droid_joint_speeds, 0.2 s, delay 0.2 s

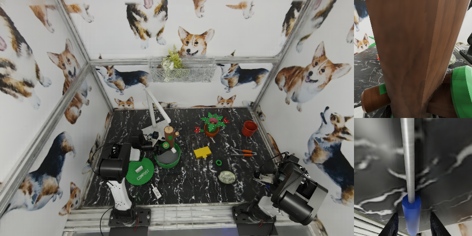R joints -45 76 33 -43 11 -103, 116 -462 14, -9 -18 -98, 86 -51 2, 42. L joints -5 108 41 44 78 21, 340 113 131, 12 -99 -7, -99 -12 2, 51. Camera -129 70 893, 66 -1 -75, -2 -100 -1

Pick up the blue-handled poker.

[0.01, 0.02, 0.01, 0.00, 0.00, 0.00, 0.71, 0.00, 0.00, 0.00, 0.00, 0.00, 0.00, 0.56]
